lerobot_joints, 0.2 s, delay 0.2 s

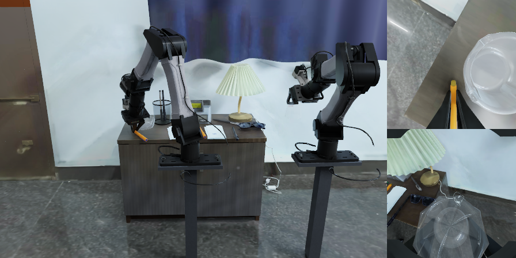R joints -7 49 25 -14 -17 -13, 285 -207 313, 78 21 -59, 26 -97 -1, 60. L joints 36 107 58 -18 5 5, 329 455 188, 36 17 -92, 49 -87 3, 10. Camera -1026 257 691, 94 -4 -35, -4 -100 -1
{"right_j1.pos": -6.7, "right_j2.pos": 49.2, "right_j3.pos": 25.4, "right_j4.pos": -14.2, "right_j5.pos": -17.2, "right_j6.pos": -12.9, "right_grip.pos": 65, "left_j1.pos": 35.7, "left_j2.pos": 106.7, "left_j3.pos": 58.2, "left_j4.pos": -17.6, "left_j5.pos": 4.6, "left_j6.pos": 4.7, "left_grip.pos": 11}

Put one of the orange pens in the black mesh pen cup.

{"right_j1.pos": -6.7, "right_j2.pos": 49.2, "right_j3.pos": 25.4, "right_j4.pos": -14.2, "right_j5.pos": -17.2, "right_j6.pos": -12.9, "right_grip.pos": 53, "left_j1.pos": 36.6, "left_j2.pos": 104.0, "left_j3.pos": 57.1, "left_j4.pos": -19.6, "left_j5.pos": 6.5, "left_j6.pos": 5.4, "left_grip.pos": 0}
